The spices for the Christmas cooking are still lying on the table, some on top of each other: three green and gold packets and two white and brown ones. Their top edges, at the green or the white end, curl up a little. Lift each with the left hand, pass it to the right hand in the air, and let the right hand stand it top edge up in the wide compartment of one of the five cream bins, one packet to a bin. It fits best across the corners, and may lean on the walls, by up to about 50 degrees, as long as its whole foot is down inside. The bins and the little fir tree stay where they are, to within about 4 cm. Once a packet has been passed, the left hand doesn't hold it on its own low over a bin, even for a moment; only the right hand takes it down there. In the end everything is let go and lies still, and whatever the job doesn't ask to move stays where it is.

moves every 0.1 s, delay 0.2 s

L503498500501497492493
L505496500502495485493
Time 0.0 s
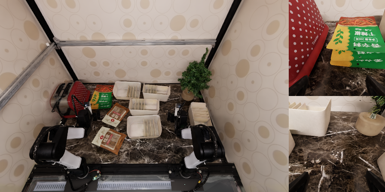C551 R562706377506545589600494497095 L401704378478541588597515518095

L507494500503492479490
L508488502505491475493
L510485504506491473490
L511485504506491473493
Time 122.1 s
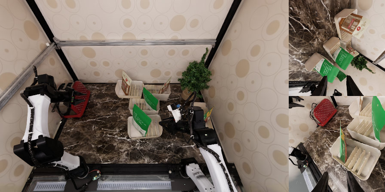C551 R525656330424547546565543563031 L412645365553569549528431567032

hold
hold
hold
hold
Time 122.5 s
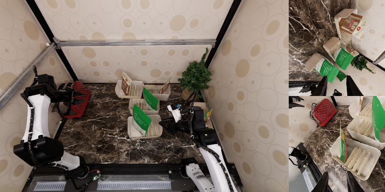C551 R525656330424547546565543563031 L412645365553569549528431567032

done
